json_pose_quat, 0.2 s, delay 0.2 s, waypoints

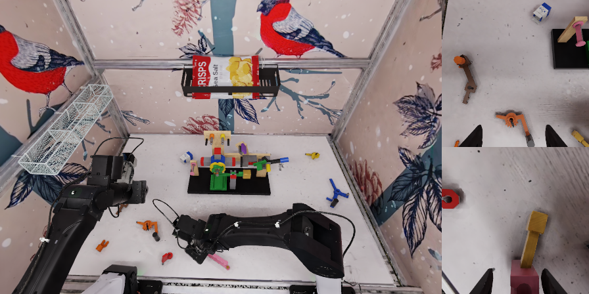R 135 96 39, 19 28 -94, 84 -54 1, 45. L 249 294 215, 60 0 -80, 0 -100 1, 59. Camera -120 -6 802, 70 4 -72, 3 -100 -2
{"right": {"position": [0.135, 0.096, 0.039], "rotation": [0.078, -0.863, -0.475, -0.150], "gripper": 0.045}, "left": {"position": [0.249, 0.294, 0.215], "rotation": [0.003, 0.949, 0.002, 0.317], "gripper": 0.059}}

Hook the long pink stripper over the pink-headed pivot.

{"right": {"position": [0.138, 0.092, 0.028], "rotation": [0.073, -0.864, -0.475, -0.148], "gripper": 0.046}, "left": {"position": [0.250, 0.295, 0.215], "rotation": [0.001, 0.949, 0.003, 0.317], "gripper": 0.060}}
